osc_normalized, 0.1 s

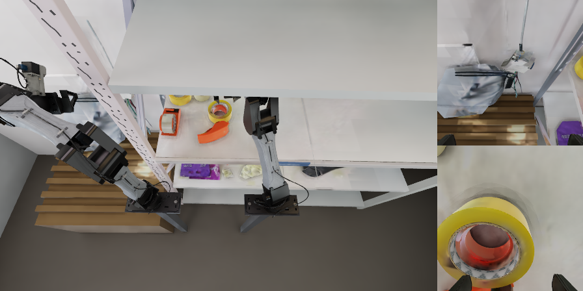R 435 -48 107, 7 -3 -100, 12 -99 4, 67. L 273 505 304, 82 0 -57, 1 -100 2, 92. Camera -177 -15 851, 46 0 -89, 2 -100 1

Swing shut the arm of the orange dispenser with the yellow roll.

[-0.002, -0.003, -0.002, 0.001, 0.003, -0.007, -0.46, 0.000, 0.000, 0.000, 0.000, 0.000, 0.000, -1.00]
